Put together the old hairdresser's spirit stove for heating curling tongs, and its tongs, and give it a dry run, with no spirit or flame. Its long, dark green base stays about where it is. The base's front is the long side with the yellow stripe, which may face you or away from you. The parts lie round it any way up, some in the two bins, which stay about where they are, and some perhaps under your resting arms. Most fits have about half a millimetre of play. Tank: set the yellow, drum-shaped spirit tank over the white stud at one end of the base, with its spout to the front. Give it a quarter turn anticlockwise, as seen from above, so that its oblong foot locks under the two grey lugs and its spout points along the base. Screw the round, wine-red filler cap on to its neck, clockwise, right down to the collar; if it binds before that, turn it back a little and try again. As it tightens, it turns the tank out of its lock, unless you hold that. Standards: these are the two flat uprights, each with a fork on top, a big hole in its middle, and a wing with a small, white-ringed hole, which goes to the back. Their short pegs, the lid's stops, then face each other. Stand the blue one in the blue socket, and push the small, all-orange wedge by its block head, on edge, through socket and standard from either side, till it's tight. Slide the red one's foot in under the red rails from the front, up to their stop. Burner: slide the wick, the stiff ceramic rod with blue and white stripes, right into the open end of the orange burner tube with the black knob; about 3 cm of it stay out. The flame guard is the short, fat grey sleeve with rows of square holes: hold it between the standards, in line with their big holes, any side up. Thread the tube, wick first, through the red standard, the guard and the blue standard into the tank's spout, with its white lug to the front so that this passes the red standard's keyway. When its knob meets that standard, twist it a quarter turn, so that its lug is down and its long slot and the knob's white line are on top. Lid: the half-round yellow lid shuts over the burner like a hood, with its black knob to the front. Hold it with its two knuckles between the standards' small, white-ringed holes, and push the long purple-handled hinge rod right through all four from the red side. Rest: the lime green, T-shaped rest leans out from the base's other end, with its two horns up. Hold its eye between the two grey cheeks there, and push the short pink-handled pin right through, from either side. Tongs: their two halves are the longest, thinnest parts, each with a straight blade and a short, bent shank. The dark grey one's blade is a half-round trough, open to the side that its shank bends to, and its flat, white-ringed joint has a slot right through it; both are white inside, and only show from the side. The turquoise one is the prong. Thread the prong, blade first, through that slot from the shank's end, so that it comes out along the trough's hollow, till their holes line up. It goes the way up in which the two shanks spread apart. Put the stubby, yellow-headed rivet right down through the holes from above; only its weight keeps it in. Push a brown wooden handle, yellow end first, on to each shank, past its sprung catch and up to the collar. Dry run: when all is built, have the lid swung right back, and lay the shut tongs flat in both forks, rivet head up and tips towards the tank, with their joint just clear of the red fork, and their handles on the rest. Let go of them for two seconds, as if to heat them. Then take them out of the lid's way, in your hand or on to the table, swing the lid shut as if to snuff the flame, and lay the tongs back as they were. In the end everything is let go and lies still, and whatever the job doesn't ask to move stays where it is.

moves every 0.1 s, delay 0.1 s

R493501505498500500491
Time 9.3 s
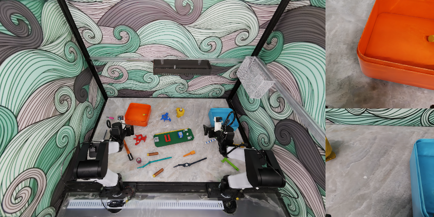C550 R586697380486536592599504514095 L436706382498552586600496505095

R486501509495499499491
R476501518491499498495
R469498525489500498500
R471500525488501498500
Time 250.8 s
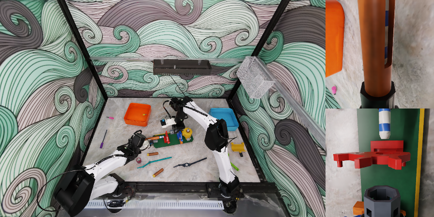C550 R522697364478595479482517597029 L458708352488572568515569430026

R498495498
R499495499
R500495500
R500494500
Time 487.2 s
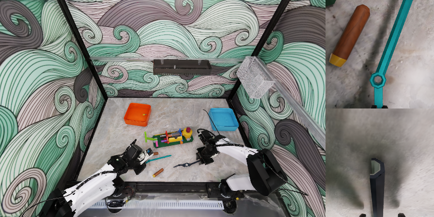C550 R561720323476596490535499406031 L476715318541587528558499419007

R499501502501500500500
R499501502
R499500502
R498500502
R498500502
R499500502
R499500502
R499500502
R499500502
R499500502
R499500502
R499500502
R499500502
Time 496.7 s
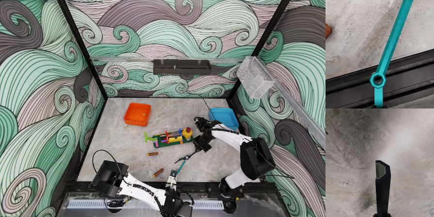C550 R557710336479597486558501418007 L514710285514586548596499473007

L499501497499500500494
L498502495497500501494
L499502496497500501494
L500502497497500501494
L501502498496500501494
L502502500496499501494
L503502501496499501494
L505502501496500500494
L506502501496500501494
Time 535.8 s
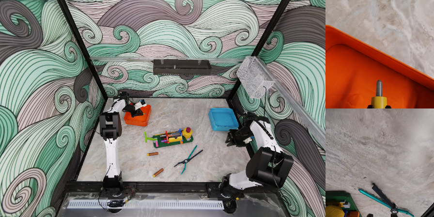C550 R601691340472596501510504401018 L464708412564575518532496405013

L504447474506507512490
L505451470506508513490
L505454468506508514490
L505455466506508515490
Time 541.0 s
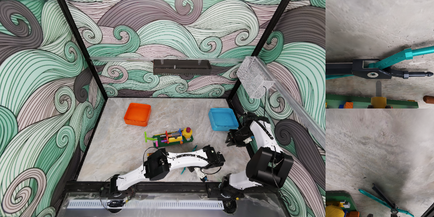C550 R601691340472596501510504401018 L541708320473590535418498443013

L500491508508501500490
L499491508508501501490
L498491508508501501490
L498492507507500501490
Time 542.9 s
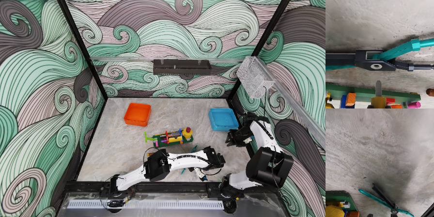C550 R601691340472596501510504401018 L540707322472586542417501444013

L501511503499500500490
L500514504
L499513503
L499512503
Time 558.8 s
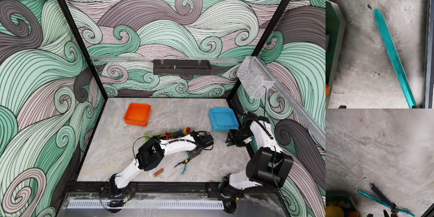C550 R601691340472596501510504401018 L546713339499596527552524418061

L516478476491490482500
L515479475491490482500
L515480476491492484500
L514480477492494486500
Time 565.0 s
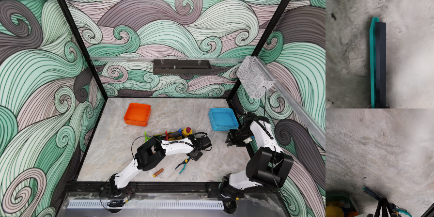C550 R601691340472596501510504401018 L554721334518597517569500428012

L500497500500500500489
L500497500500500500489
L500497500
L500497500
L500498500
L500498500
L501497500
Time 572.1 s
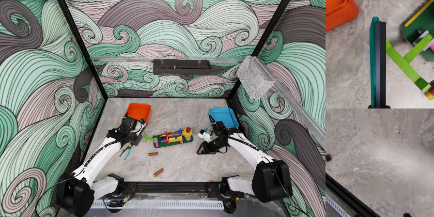C550 R557699329444582494579556526041 L464689351516587547584512448012

R470501495514475513500 L503508506
R470500495514474513500 L502509505
R470500495514475514500 L501509504
R470500494514475514500 L501509502
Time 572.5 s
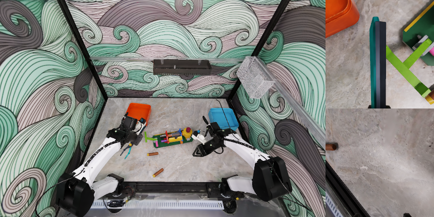C550 R550700327440579490566556550041 L465689352518586548584512447012

R470500493515475515500 L501505501
R470499494515475515500
R470499493514475516500
R470499493514475516500
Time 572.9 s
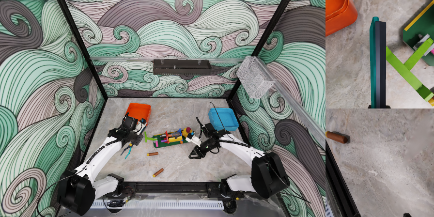C550 R543702326436576485547554570041 L465690353518586547583512446012

R470499493514475517500
R470498492514475517500
R470498492514476517500
R470498492514476518500
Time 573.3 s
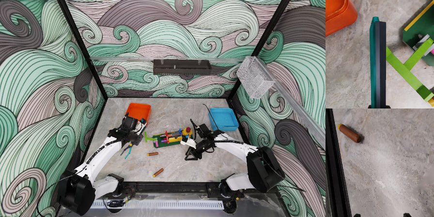C550 R536703324433571478524548584041 L465690353518586547583512446012

R470497492514476518500
R470496493514476519500
R469495493514476519500
R469493494514476520500
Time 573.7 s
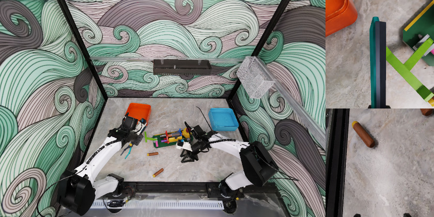C550 R530706321432567471500539592041 L465690353518586547583512446012

R468491495514476521500
R468491495514476522500
R469491494513477522500
R471491494512479520500
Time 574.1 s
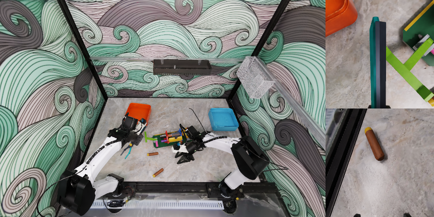C550 R522707320430562464475526593041 L465690353518586547583512446012

R476490494510483518500
R479490495508485517500
R481490495506487515500
R482491495505488514500
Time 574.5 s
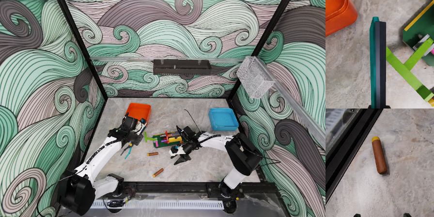C550 R517707319430559459458513590041 L465690353518586547583512446012

R482491494504489513500
R486491495503491512500
R486491495502491511500
R486491495502491511500
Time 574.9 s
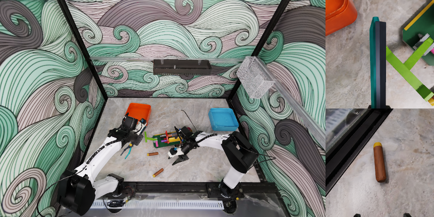C550 R514708318430557457450505587041 L465691353518587547583512446012

R488491495501493510500
R491491494499495508500
R493491495498496507500
R493492495498497506500
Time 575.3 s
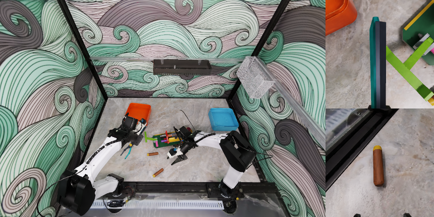C550 R513707318430555455447501585041 L465691353518587547583512446012

R493492495498497506500
R493492495498497506500
R494493496498497505500
R496495498498498504500
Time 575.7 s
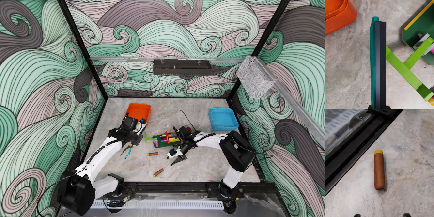C550 R512706317429553454445500584041 L465691353518587547583512446012

R498496499
hold
hold
hold
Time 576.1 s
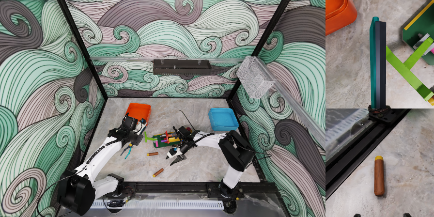C550 R511705317428550452444499583041 L465691353518587547583512446012

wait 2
R504506498499501496500
R507511497499502494500
R503516494499502494500
R499521491499502494500
R491529487500502495500
R484535487501503495500
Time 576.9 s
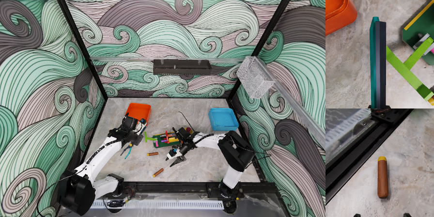C550 R510707315428550451444500583041 L465691353518587547583512446012

R483537486501503495500
R482537480499501493500
R485536476497501492500
R489536475496501490500
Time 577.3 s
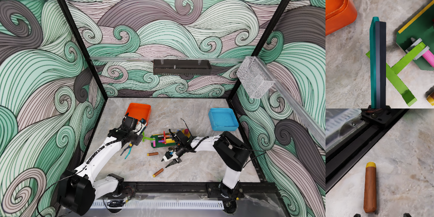C550 R503711315425548455445492583041 L465691353518587547583512446012

R492537475495502489500
R495537475494502488500
R500535477494502487500
R503535477494502486500
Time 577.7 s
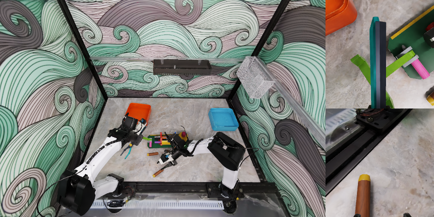C550 R497713313423547456446490583041 L465691353518587547583512446012

R505535477494501486500
R507534478494501486500
R509534478493501486500
R510534478493501486500
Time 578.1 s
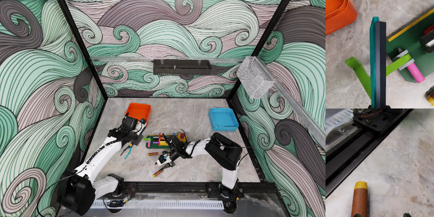C550 R494714312423546457446489584041 L465691353518587547583512446012

R508528479494499488500
R506523480494497490500
R507523480494498490500
R508523481494498489500
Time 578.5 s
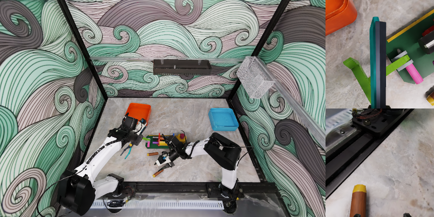C550 R493714311422546457446489584041 L465691353518587547583512446012

R508523481494498489500
R509523481494498489500
R509523482494498489500
R509523482494498489500
R509523483494499489500
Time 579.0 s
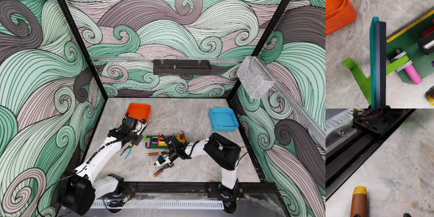C550 R492714311423546456446488583041 L465691353518587547583512446012

R511522485494499489500
R513522488494500490500
R513521490494501490500
R513520490494501490500
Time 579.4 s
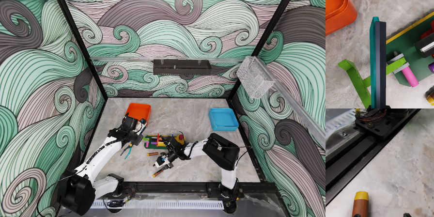C550 R491715309423546455445488582041 L465691353518587547583512446012

R513519490494501490500
R512516491495500491500
R511513490495500492500
R511513490495500492500
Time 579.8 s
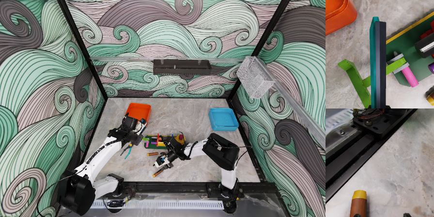C550 R491715310423547456445488583041 L465691353518587547583512446012

R511512490495500493500
R511511492494500492500
R511511493494500492500
R511511493494500492500
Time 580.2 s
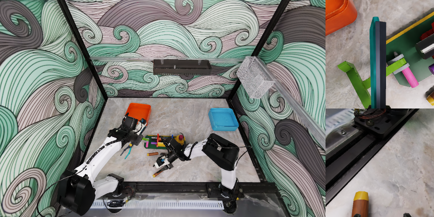C550 R491715309423547456445487583041 L465691353518587547583512446012

R511511493495500492500
R511511493495500492500
R511511493495500492500
R511511493495500492500
R513509495495500492500
R516508497495500493500
R521504501494500492500
R526501504494500492500
R532497508494501492500
R534493511494501492500
R537488516493502493500
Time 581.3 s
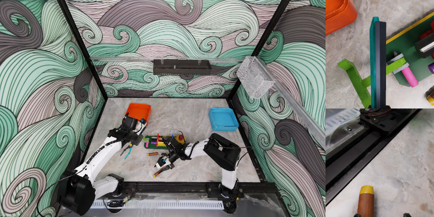C550 R494716309425548454443488581041 L465691353518587547583512446012

R538482519493503494500
R526459531500503504500
R500500500500500500500
R500500500500500500500
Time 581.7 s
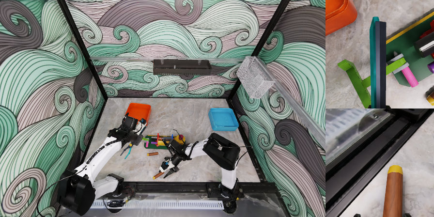C550 R502720304433552446438502579041 L465691353518587547583512446012

R491500500502500504500
R488496506507502503500
R489494520512506501500
R488495530517510499500
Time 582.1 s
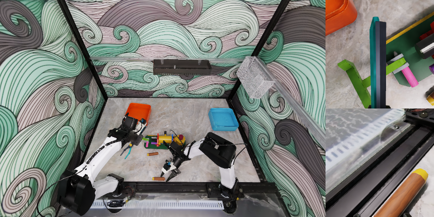C550 R504720297437541434432511572041 L465691353518587547583512446012

R488494532517510499500
R489494534517510499500
R489493534517510500500
R489492534517510500500
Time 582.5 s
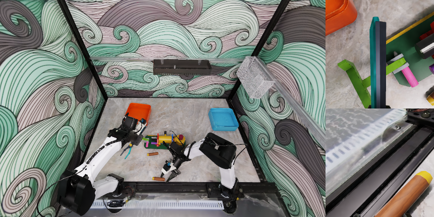C550 R504720296437541434432511572041 L465691353518587547583512446012

R489491535517510500500
R489490535517510500500
R488489535517510500500
R488488535517510500500
R488488535518510500500
R488488536518510500500
R488488536518510500500
R487488537517510501500
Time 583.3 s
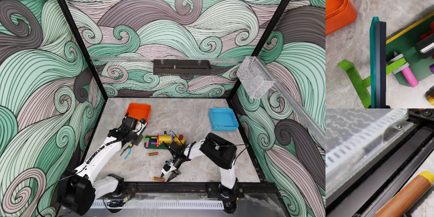C550 R504720296438542434432512572041 L465691353518587547583512446012

R487489537517510501500
R487489537518510502500
R488486537518510501500
R487483537518510502500
R487480537518510502500
R487477536518510503500
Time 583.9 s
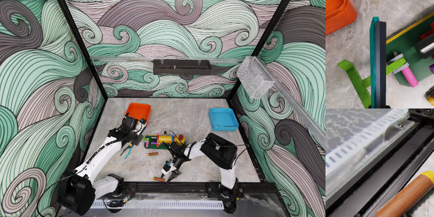C550 R505719295438543434432514572041 L465691353518587547583512446012

R486475536518510503500
R485473537518509505500
R483470537518509506500
R481467538518509508500
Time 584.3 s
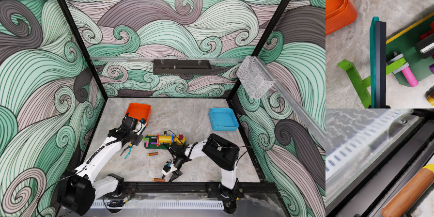C550 R507719294440545434433518572041 L465691353518587547583512446012

R480465538518509509500
R478462539519508511500
R477463539519508512500
R476463540519508513500
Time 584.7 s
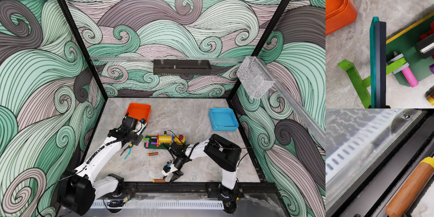C550 R508719294442549434435521573041 L465691353518587547583512446012

R475464540519507514500
R474464540519507515500
R474464540519507516500
R473464541519507516500
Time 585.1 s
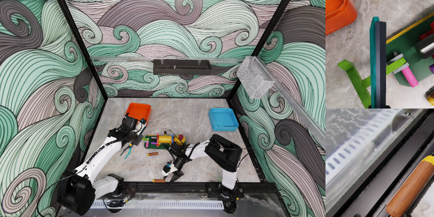C550 R508719293443550435436523573041 L465691353518587547583512446012

R473464540519507516500
R473464540519507516500
R473462540519507517500
R472460540519506518500
R471456541519506520500
R470452542519506521500
R469448543520506523500
R469449543520506523500
R468449543520506524500
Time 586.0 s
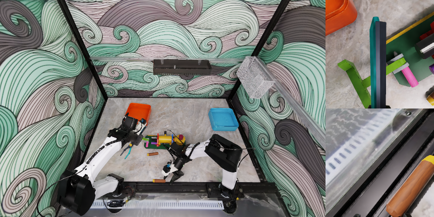C550 R509719293443550434436523573041 L465691353518587547583512446012

R468449543520506524500
R468449543520506524500
R467449543520506524500
R467449544520506524500
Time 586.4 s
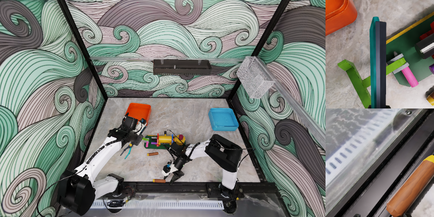C550 R509719293444551435436524573041 L465691353518587547583512446012

R467449540519504525500
R468448535518503526500
R473453525515500524500
R479460515511498521500
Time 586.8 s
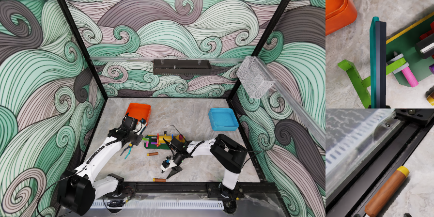C550 R505713301437551442438512578041 L465691353518587547583512446012

R482464512509498519500
R483463511508497520500
R485458509508497520500
R486453508508497520500
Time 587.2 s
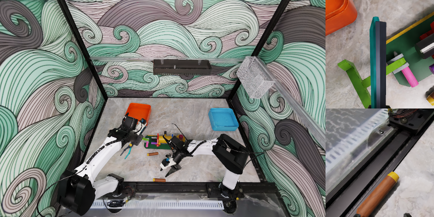C550 R503710302435550443438508578041 L465691353518587547583512446012

R490448506508497519500
R493446505507496518500
R496446504506496516500
R497448502505496515500
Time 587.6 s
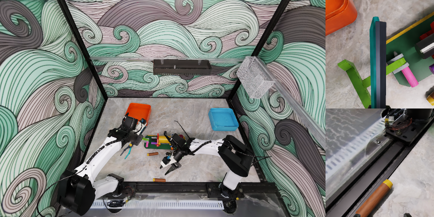C550 R503703304433549444438504578041 L465691353518587547583512446012

R498453500505497514500
R498457500505497514500
R496463501505497514500
R493468502506497514500
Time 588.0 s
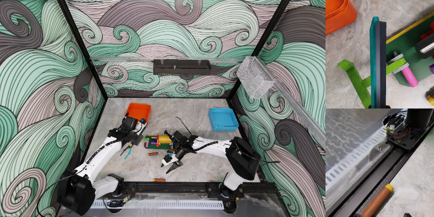C550 R504697303432548444438503578041 L465691353518587547583512446012

R492471503506497515500
R491471503506497515500
R491471503506497516500
R491471503507497516500
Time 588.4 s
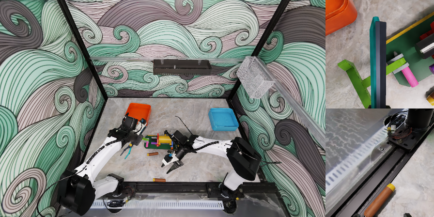C550 R505696303433548444438504578041 L465691353518587547583512446012

R491474503506497514500
R492482504505498511500
R494491503503499506500
R497498502
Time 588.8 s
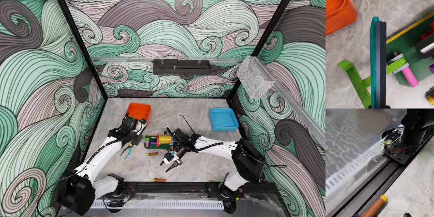C550 R503689304429542444436494577041 L465691353518587547583512446012

hold
hold
hold
hold
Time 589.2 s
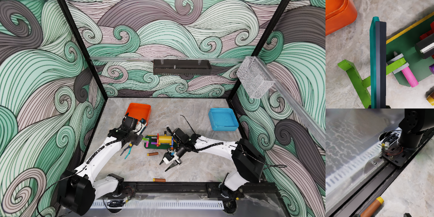C550 R502689304428542444436491576041 L465691353518587547583512446012

R501502500
R501502500
hold
hold
R501502500
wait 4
R508502502500501499540
R514502504500502499540
R528504508500503499535
R538505508500503498515
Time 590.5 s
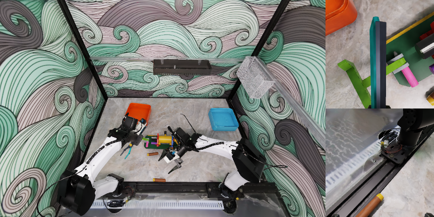C550 R504689306427542446437491577083 L465691353518587547583512446012

R538507504499502498508
R540507502498502498500
R542508501498502497500
R545507503497503497500
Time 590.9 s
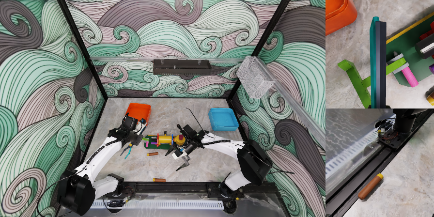C550 R515690311425545452442491581094 L465691353518587547583512446012

R545507504497503497500
R545509503497503497500
R544510503497503496500
R543512504495505495500
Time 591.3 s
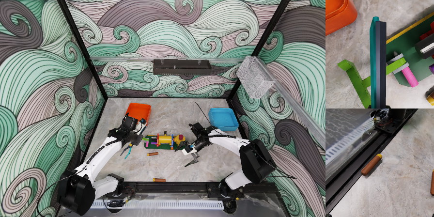C550 R528691318421546459449490585094 L465691353518587547583512446012

R543515505493506493500
R538516504492505492500
R537516506491506491500
R536515509490508490500
